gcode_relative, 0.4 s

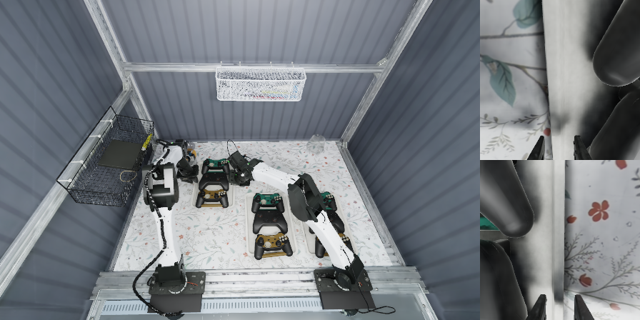R 437 94 28, 34 28 -90, -2 -95 -31, 23. L 444 304 29, 1 -21 -98, -2 -98 21, 24. Camera -118 78 867, 64 -1 -77, -2 -100 0

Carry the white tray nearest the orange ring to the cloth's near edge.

T1 G91 G1 X-1.3 Y1.1 Z-6.2 A0.0 B0.1 C0.0 S23.9
T2 G91 G1 X-2.0 Y-1.0 Z-5.4 A0.0 B0.4 C0.0 S24.3
